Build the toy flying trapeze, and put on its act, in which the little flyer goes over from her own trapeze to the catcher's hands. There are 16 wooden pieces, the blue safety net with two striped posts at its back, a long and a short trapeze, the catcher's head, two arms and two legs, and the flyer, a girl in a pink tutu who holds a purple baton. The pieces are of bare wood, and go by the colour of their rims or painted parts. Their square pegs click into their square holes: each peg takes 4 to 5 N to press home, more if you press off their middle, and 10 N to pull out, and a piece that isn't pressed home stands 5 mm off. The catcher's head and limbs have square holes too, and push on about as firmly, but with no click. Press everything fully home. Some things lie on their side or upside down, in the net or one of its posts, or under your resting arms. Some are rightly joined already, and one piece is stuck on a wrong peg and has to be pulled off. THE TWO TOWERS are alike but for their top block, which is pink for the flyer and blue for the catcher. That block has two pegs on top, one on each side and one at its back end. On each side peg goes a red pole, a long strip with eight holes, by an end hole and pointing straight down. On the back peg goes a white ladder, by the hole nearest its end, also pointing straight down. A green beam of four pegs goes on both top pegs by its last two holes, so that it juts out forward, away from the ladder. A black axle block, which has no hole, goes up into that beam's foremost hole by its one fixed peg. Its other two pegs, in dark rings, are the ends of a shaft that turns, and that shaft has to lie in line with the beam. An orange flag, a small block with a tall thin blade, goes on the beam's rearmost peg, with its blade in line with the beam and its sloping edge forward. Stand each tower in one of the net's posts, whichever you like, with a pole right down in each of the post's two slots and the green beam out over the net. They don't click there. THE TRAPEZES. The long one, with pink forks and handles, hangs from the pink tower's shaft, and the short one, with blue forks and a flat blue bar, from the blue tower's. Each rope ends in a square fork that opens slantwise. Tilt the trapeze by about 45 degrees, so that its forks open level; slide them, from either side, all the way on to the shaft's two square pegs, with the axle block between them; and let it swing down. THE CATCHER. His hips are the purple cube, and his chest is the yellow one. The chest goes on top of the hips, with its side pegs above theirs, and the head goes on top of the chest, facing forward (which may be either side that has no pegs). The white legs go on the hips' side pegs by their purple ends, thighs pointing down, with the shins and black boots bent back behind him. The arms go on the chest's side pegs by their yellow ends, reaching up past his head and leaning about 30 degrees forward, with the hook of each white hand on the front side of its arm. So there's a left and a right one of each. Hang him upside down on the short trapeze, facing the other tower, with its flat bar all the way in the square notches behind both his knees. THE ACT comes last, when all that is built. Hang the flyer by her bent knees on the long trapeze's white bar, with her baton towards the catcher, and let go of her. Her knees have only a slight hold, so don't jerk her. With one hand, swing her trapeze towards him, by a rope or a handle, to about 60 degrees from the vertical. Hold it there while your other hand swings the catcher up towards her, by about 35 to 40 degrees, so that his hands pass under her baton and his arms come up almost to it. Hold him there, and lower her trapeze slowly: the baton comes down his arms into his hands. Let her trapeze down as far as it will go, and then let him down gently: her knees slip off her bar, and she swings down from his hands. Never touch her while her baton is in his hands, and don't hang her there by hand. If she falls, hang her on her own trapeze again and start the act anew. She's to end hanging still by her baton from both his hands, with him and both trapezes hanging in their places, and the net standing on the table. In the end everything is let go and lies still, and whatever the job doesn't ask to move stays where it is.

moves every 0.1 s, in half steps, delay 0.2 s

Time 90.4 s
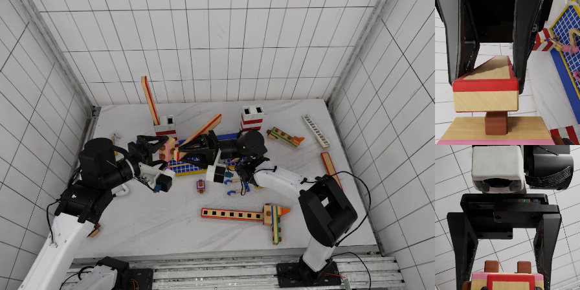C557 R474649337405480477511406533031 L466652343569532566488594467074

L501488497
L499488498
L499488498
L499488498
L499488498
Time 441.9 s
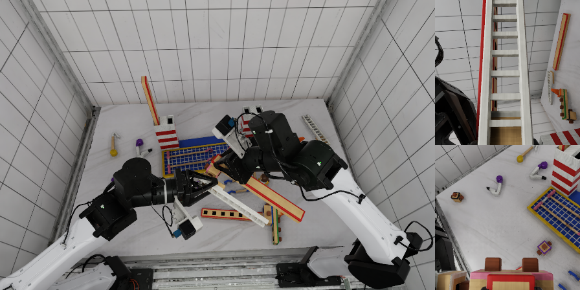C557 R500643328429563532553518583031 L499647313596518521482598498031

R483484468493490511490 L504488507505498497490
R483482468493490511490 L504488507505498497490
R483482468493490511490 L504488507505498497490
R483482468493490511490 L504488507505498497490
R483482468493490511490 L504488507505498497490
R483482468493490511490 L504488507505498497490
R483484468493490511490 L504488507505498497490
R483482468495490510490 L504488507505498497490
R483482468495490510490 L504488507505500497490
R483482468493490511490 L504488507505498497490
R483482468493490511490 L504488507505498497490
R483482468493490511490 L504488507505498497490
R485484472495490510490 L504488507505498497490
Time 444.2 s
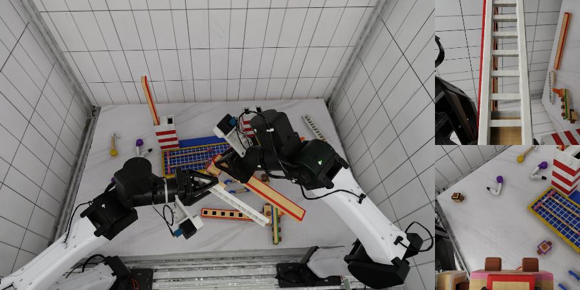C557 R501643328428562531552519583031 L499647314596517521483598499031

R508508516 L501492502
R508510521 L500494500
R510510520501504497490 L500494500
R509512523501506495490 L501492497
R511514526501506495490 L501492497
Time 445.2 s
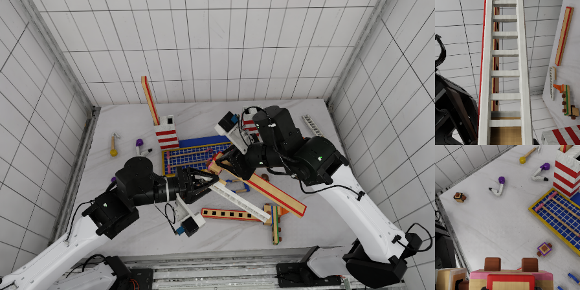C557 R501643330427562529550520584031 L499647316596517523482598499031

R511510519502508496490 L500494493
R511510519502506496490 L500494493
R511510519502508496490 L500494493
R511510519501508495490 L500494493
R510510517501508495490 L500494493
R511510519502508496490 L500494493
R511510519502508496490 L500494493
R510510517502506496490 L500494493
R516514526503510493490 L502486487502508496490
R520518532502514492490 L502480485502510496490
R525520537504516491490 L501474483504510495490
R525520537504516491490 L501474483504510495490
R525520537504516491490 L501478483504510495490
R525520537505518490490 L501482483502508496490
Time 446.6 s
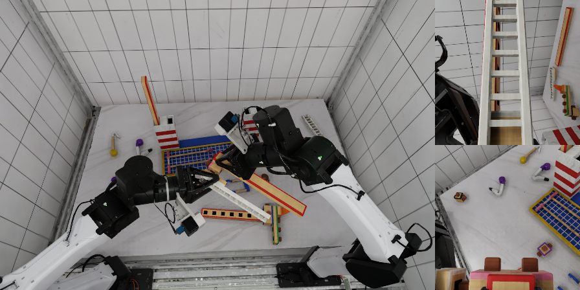C557 R501643330427562528550521584031 L499646316596517522483598499031

R521516534504516491490 L502488487501506497490
R518512529505514492490 L501494490
R515510524505512492490 L500498493501504497490
R511506522504510495490 L501502495500502500490
R510506520504508495490 L501504495
R510506520504508495490 L501502495
R511506522504508495490 L501504495
R511506522504510495490 L501502495
R510506520504510495490 L501502495
R510506520504510495490 L501504495
R511506522504508495490 L501502495
R511506522504508495490 L501502495
R510506520504508495490 L501504495
R511506519504510495490 L501502495
R510506520504510495490 L501504495
R511506522504510495490 L501502495
R511506522504508495490 L501504495
R511506522504508495490 L501502495
R518508529506514491490 L501502495
R523512538508518490490 L501504495
R528512542509522488490 L501502495
R529514543509522488490 L501502495
R528514542509520488490 L501504495
R528512542509520488490 L501502495
R525512537508518490490 L501502495
R520510532506516491490 L500504496
R517508527505514492490 L501502495
R514508522506510494490 L501504495
R510506520504508495490 L501504495
R510506520504508495490 L501502495
R511506522504510495490 L501504495
R513506520504510495490 L501502495
R510506520504508495490 L501502495
R511506522504508495490 L501504495
R510506520504508495490 L501502495
R511506519504510495490 L501504495
R510506520504510495490 L501502495
R511506522504510495490 L501504495
R511506522504508495490 L500502496
R511506522504508495490 L501504495
R510506520504510495490 L501502495
R510506520504510495490 L501504495
R511504519506508494490 L501504495
R510504520506508494490 L501504495
R510502520507508493490 L500502496
R510498520509508492490 L501502495
R510496520511508491490 L501504495
R510496520511508491490 L500504496
R513496520512510493490 L501504497
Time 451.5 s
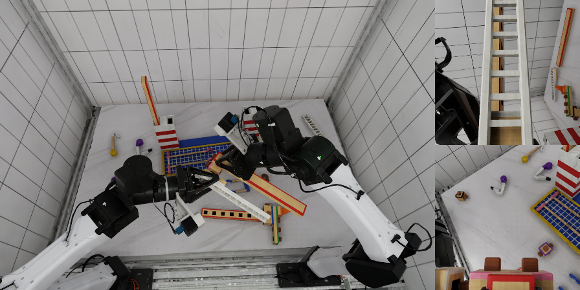C557 R501643330427562528549520585031 L499646315596517522483599500031

R513494520512510493490 L502506496
R513494520514510492490 L502506496
R513490520514510492490 L502506496
R511490522514510492490 L502506496
R511492522512510493490 L502506496
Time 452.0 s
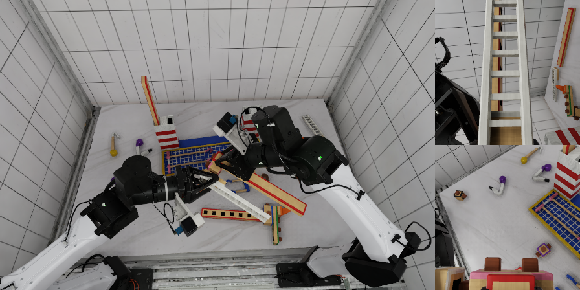C557 R501642329427562529549516586031 L499646315596516522483599500031

R511496522510510494490 L502508496
R512498523509510495490 L503510498
R512498523509510495490 L502508496
R512498523509510495490 L501508497
R512498523509510495490 L501508497
R512498523509510495490 L502508496
R512498523509510495490 L503508498
R511498522507510496490 L503510498
R511498522507510496490 L502510496
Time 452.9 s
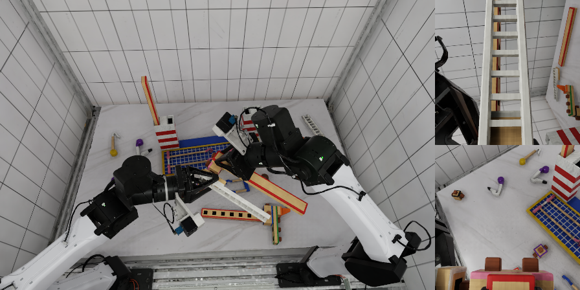C557 R501641329428562530548514586031 L499645315596516522484599501031

R510500520507510496490 L500510496
R510500520505508497490 L500512496
R509500518505508497490 L500512496
R509500518505508497490 L500512496
R509500518505508497490 L500512496
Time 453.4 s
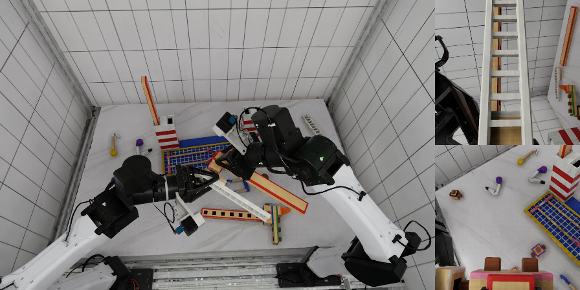C557 R501641329428563531549513586031 L499645316596516523484599501031

R509500518505508497490 L500512496
R507500519505508497490 L500512496
R507500519505508497490 L500510496
R507500519503508498490 L500506496
R507498519503508498490 L500504496
R507498519504508500490 L500504496
R507498519504508500490 L500504496
R507498519506508499490 L500504496
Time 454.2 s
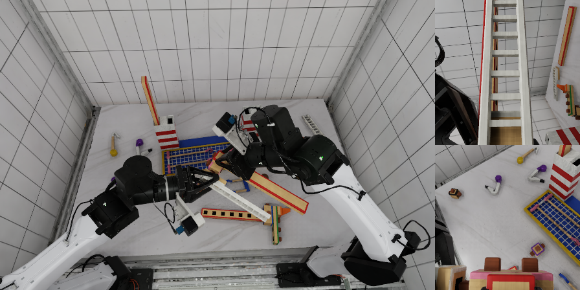C557 R501641329429563531549513586031 L499646316596516523483599500031

R507498519504508500490 L500504496
R507498519504508500490 L501504495
R507498519506508499490 L501504495
R507498519504508500490 L500504496
R507498519504508500490 L500504496
R507498519506508499490 L500504496
R507498519506508499490 L500504496
R507498519504508500490 L500504496
R507498519504508500490 L500502496
R507498519504508500490 L500500496
R507498519506510499490 L501496497
R507498519506510499490 L501492497
R507498519506510499490 L501492497
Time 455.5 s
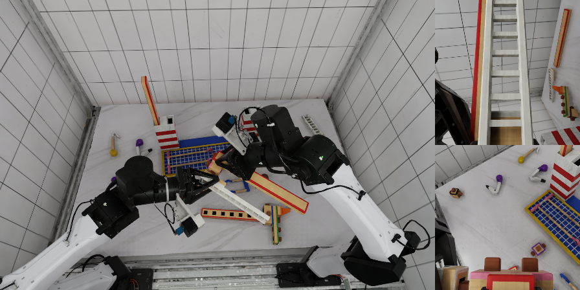C557 R501641329429563530549513586031 L499647315596518522482598499031

R508498521506508499490 L501492497
R507498519506508499490 L501492497
R507498519506508499490 L501492497
R507498519504510500490 L501492497
R507498519504510500490 L501492497
R507498519506508499490 L501492497
R507498519506508499490 L501492497
R507498519506508499490 L502492499
R509498523506510499490 L502492499
R511498526506510499490 L502492499
R513498529506510499490 L502492499
R515498533506508499490 L502492499
R515498533506508499490 L502492499
R513500529506508499490 L500492500
R512504528505510497490 L500494500
R511506529504510495490 L500494500
R511506529505510497490 L501494497
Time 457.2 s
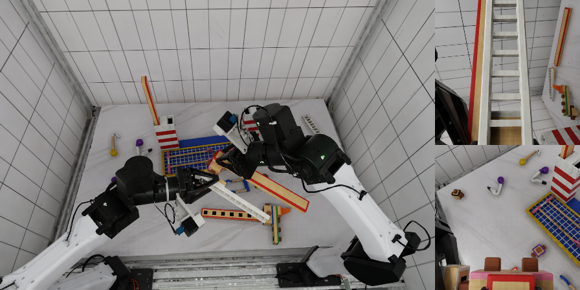C557 R502641329428562530547514587031 L499647316596518523482598499031

R512506528505510497490 L501494497
R512506528504510495490 L501494497
R512506528504510495490 L500494500
R512506528504510495490 L500494500
R512506528504510495490 L500494500
R512508528504510495490 L501496497
R511508526504510495490 L501496497
R510508524504510495490 L501496497
R511508526504510495490 L499496498
R511508526504510495490 L499496498
R510508524504510495490 L499496498
R511508526504510495490 L501496497
R511508526504510495490 L501496497
R510508524504510495490 L501496497
R511508526504510495490 L501496497
R510508524506510494490 L501496497
R511508526506510494490 L501496497
R511508526506510494490 L501496497
R511508526504512495490 L501496497
R511508526504510495490 L501496497
R511508526504510495490 L501496497
R510508524504510495490 L501496497
R510508524504510495490
R510508524504510495490
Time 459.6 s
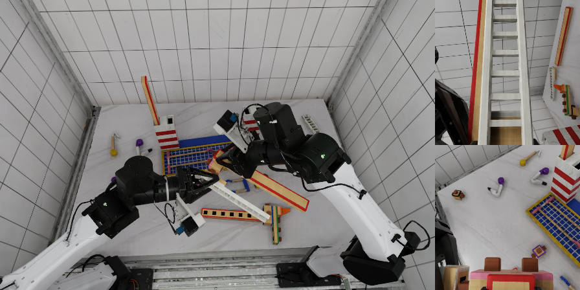C557 R502640330427562530547514587031 L499647315596517522482598499031

R511508526504510495490
R511508526504510495490
R510508524504510495490
R508508521504510495490
R508506521504510495490
R508506521504510495490
R508506521504510495490
R510506520504510495490
R510506520505510497490
R510506520505510497490
R510506520505508497490
R510506520504508495490
R509506518504508495490
R509506518504508495490
R509506518504508495490
R509506518504508495490
R509506518504508495490
R508506516505508497490
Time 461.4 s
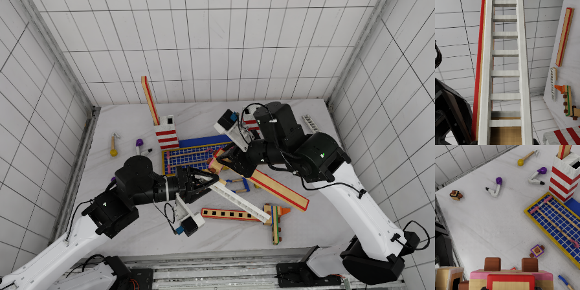C557 R502641331428562531549513586031 L499647315596517522483598500031

R506504513503506498490
R504504510
R501504506
R501504506
R500504504
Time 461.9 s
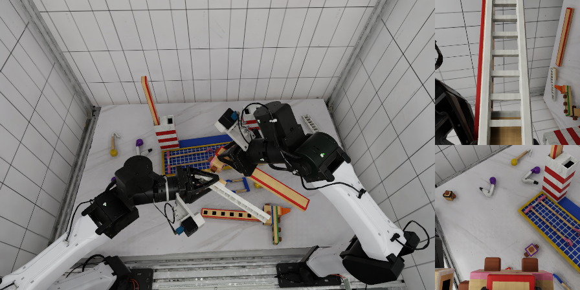C557 R503641333430563534551511585031 L499647315596517522483598500031

R500504504
R499504503
R497504499
R495504496
R494504494
R492504491
R493504488
R494504490
R496502490501504502490
R498500492
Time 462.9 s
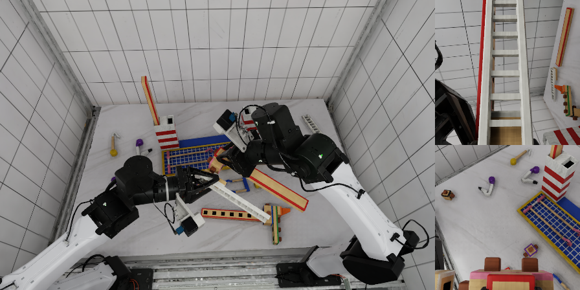C557 R502642332431564534551510585031 L499647315596517522483598500031

R500498493
R503494493
R503492493
R502492492
R502492492
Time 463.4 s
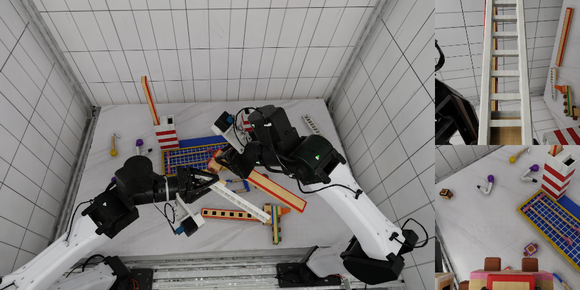C557 R501642332431564535552510585031 L499647315596517522483598500031

R502492492
R502492492
R502492492
R502492492
R503494493
R502496496
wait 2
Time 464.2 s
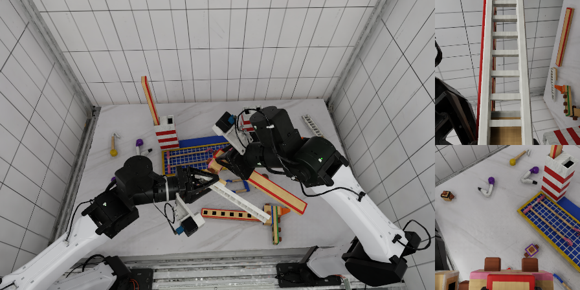C557 R502641331431563535552510585031 L499647315596517522483598500031

hold
R493500485498496501490 L499502503500498500490
R486496473495492503490 L500504507500496500490
R486494469496490505490 L499506510
R489494471494490506490 L499506514498492501490
R489494471494490506490 L499506514500494500490
R491492470494490506490 L499506514500494500490
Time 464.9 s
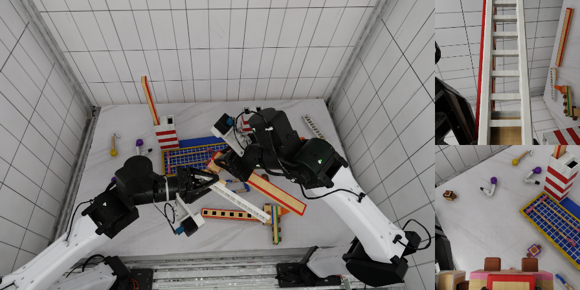C557 R501641329430563535551510585031 L499647315596517522483598499031

R494492471494490506490 L499506514501494502490
R494492471494490506490 L499506514501494502490
R494492471493490504490 L498508515501492502490
R492494472493490504490 L498508515499492503490
R491494473493490504490 L498508515499492503490
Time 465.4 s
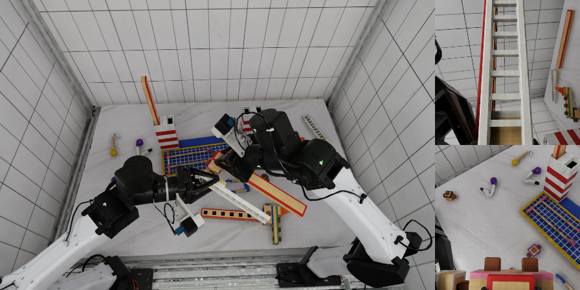C557 R501641329430563535552510585031 L499646315596517521483599499031

R487496475493490504490 L498508515499492503490
R485496476493490504490 L498508515499492503490
R484498477493490504490 L498508515499492503490
R482498478491490505490 L498508515499492503490
R480500479491488505490 L499508514501492502490
R480500479491488505490 L498508513499494503490
R481500476491488505490 L500508512
R483500475491488505490 L499508510
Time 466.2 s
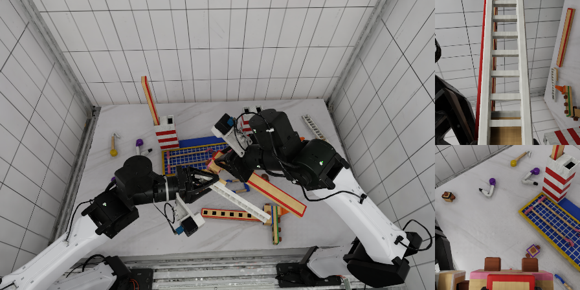C557 R501641329431562536553509585031 L499646315596517522483599500031

R486498473491488505490 L499510510
R489500478493490504490 L499508505498498501490
R492500484495492503490 L501506502
R492500484494492501490 L501506502
R495502489494494501490 L501504497500500500490
R498502492496496500490 L500504493500502500490
R498502492 L500504493
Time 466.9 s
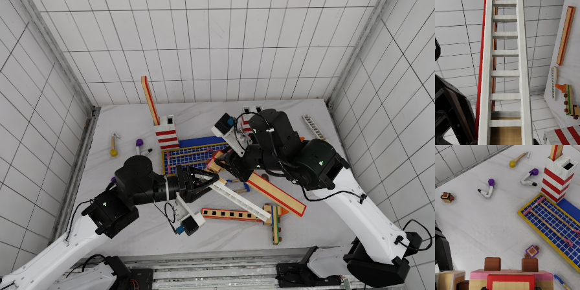C557 R501641330431562537553509584031 L499646316596517523483599499031

R498502492 L500504493
R498502492 L500504493
R498502492 L500504493
R498502492 L499504494
R498502492 L500504496
R498502492 L500504496
R499502494 L500504496
R499502494 L500504496
R497502495 L500504496
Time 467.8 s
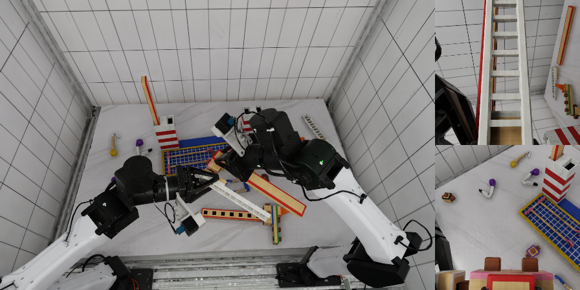C557 R501641329430562536552510585031 L499646316596517523483599500031

R497502495 L501506497
R498502497 L501506497
R498502497 L501506497
R498504497 L501506497
R498502497 L501506497
R494500490497496499490 L500508500
R491498482496492500490 L499508505498500501490
R489492478497490502490 L499512510497498502490
R486488478499490505490 L498516513496496505490
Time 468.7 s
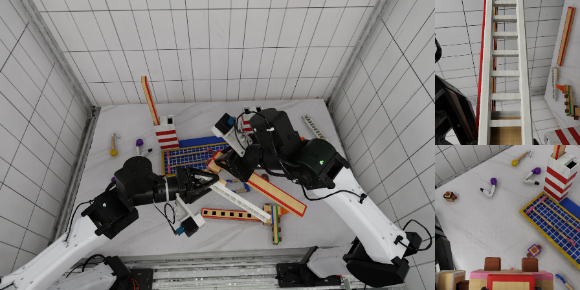C557 R501641329431563535552511585031 L499646315596516522483599500031

R486486478499490505490 L497520514494494506490
R487486480500490507490 L497524514494494506490
R486484478500490507490 L498526515493494507490
R486482478500490507490 L496530516491492508490
R486480478501490509490 L496532516491492508490
R486480478501490509490 L496534516489492509490
R486478478501490509490 L496534516490492511490
R492478486502494508490 L496534516490492511490
R492478486502494508490 L496534516490492511490
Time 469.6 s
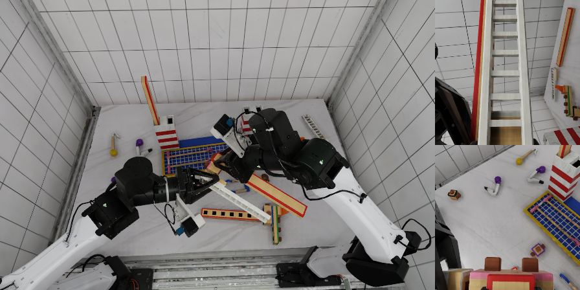C557 R500641328430563533550512586031 L499647315596517523483599499031

R492478486502494508490 L496534516490492511490
R491482485500492507490 L498526515493494507490
R490490483499492505490 L498516515496494505490
R489494481496492505490 L498512515498494504490
R487498480495490503490 L498508515499494503490
R487498480495490503490 L499508514499494503490
R489498481495490503490 L498508515499494503490
R492500486497492502490 L498506513499496503490
R493500493498496501490 L500506507
R495502496500498500490 L499504505498498501490
R498502501500500500490 L499502503498500501490
R501502506502502499490 L499502498
R502502508 L499500498498502501490
R501502506
R501502506
R501502506
R500502507
R500502507
R500502507
R500502507
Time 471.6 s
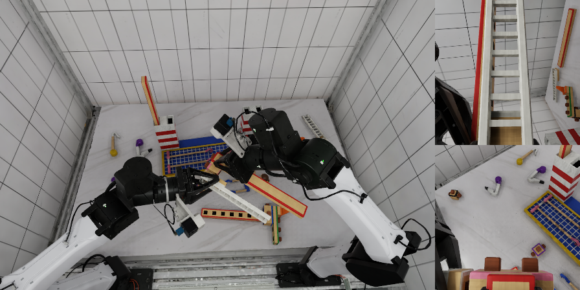C557 R500640328430563533550512586031 L499646315596516522484599500031

R501502509
R500502507
R500502507
R500502507
R500502507
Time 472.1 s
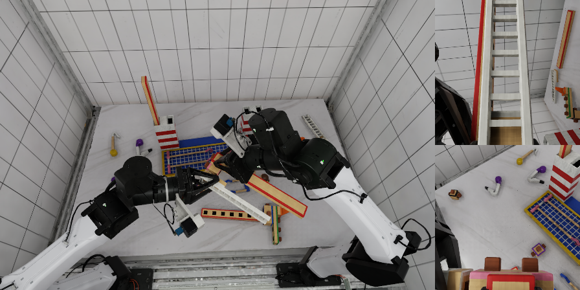C557 R500640327429563532550512586031 L499646315596517521483599499031

R500502507
R487496480496492505490 L499508514501494502490
R474492453491482508490 L499512529499488503490
R473490451489480509490 L499512529499486503490
R468486433484472512490 L496516540500482504490
R464482414480464517490 L494518551501476506490
R465482416480464517490 L494518551502476503490
R465482416480464517490 L494516548502476503490
R465482416482464516490 L494516548502476503490
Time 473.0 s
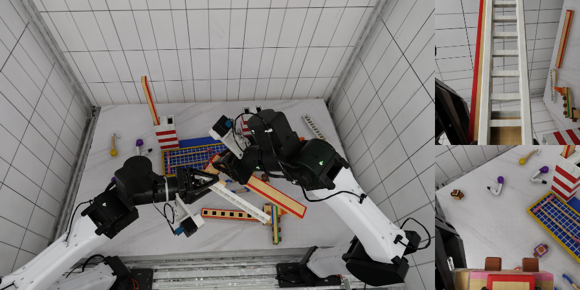C557 R500640327429563532550512586031 L499646315596517522483599499031

R465482416482464516490 L494516548502476503490
R472486435484472512490 L495512538502482503490
R479490450489478509490 L497508530503486501490
R480492460493482507490 L497506523503488501490
R486494469494486506490 L497504518503490501490
R486494469494486506490 L497504518503490501490
R487494475496490505490 L498502513503492501490
R490496480498492504490 L499502510503494501490
R493496485498494501490 L500500507502496499490
R495498491500496500490 L500500504
R498498497502498499490 L501500502502498499490
R501500502502502499490 L502500499502500499490
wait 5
R501500502502500499523
R501500502502500499523
R501498502502500499521
R504500507 L502490492502504496490
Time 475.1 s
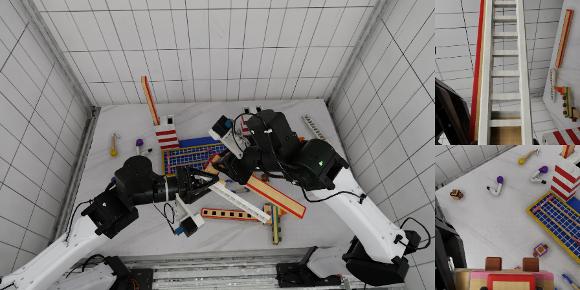C557 R499640326429563531548513587052 L499648316595519524481598498031

R505500509 L501484490504506495490
R505502509 L501486490504506495490
R516492504 L501484490504506495490
R528484499 L501486490504506495490
R548466490 L501486490504506495490
R567460483500504496500 L501486490504504495490
R577466481500506493500 L501484490504504495490
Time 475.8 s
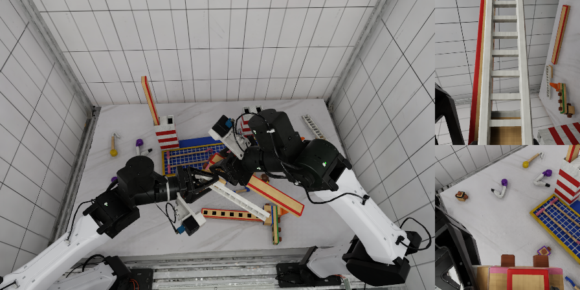C557 R500636324426560531547513587053 L499649316595519524481598497031

R587476482505506492500 L501484490504504495490
R593488483509506492500 L503482489504506495490
R596490488514504492500 L502482487504506495490
R571498494511502491500 L502482487504506495490
R560526517510504482500 L502482487504506495490
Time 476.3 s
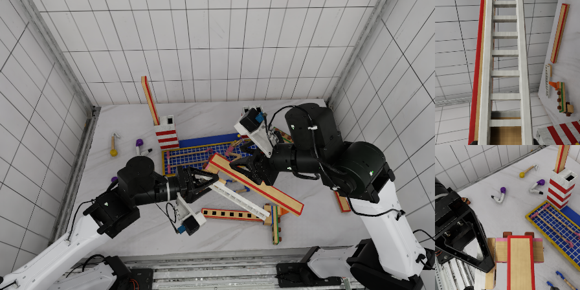C557 R516624320425554538549508587053 L499649317595519525481598497031

R552554543508508471500 L502482487504506495490
R555570560507512465500 L502482487504506495490
R552582566500512462500 L500482488501504495490
R548588567496514463500 L499482491497502495490
R545596571491514463500 L498482492495500496490
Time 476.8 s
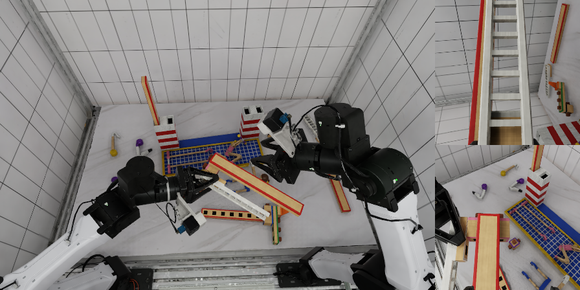C557 R525628327432558545553497585053 L499649317595519525481598497031

R535584558490512469500 L496482493495500496490
R542580557490514469500 L494480494488496496490
R547580558488516470500 L492478498484492496490
R557590563486520466500 L488476500478488495490
R548580552487518471500 L490474499482488494490
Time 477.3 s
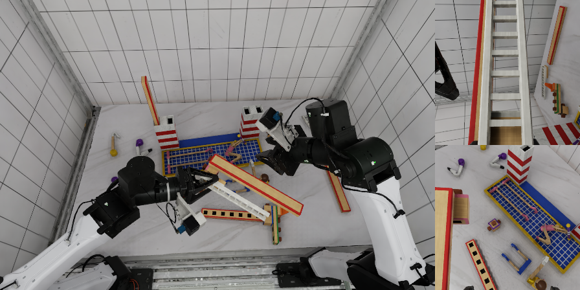C557 R530640336443568546557493582053 L499650317594522525480597489031

R552582550485516472500 L489476502479486496490
R561582550484518474500 L489478502477486497490
R569590556482522471500 L487480506473484498490
R555578544484516474500 L490484504477486497490
R559576539483516475500 L490490504477484497490
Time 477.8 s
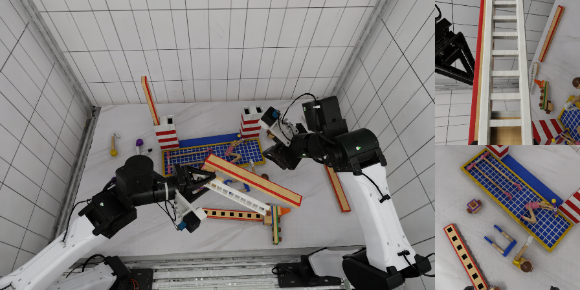C557 R537650343454576545563492577053 L497648318592525530482596477031

R568576538481518476500 L490494506475484497490
R581586540478522476500 L488492507472482496490
R565578530479518478500 L490484506479484496490
R568578527480518479500 L488484507479484496490
R576576524479520480500 L487488510477482497490
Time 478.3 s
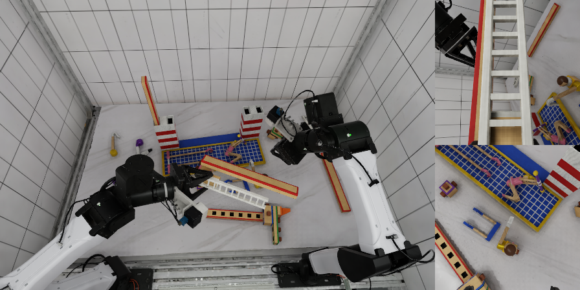C557 R546660350465584542570493572053 L495650319589531534484591461031

R588584526476522480500 L487494510473480498490
R574574521477518481500 L489494509477484497490
R573576516478518483500 L490496511477484497490
R578574513476520484500 L488498512476482498490
R592582512474524485500 L487498513473478498490
